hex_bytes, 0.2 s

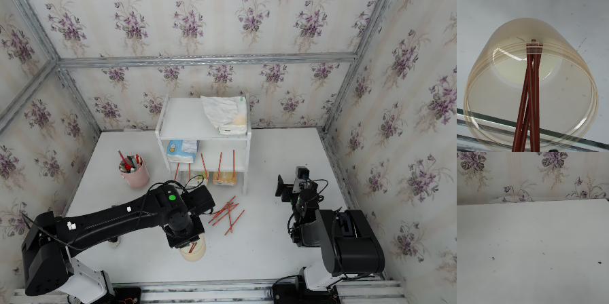R 238 749 500, 1 19 98, 100 4 -2, 93. L -118 745 267, 9 100 -1, 91 -8 42, 15. Camera 875, 0 77 64, 100 0 0

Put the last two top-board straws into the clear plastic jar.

8008008008008008000008A483770C7BC96C8525F9
